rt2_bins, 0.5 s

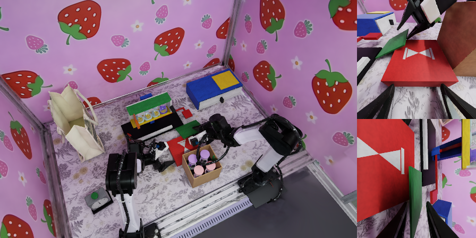R 336 -146 58, 69 43 -58, 65 -1 76, 35. L 296 28 22, -1 -93 -37, -100 1 1, 89. Camera -185 196 1096, 50 -24 -83, -43 -90 -1

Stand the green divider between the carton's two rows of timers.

0 128 126 131 126 128 128 214 128 128 128 128 128 128 12
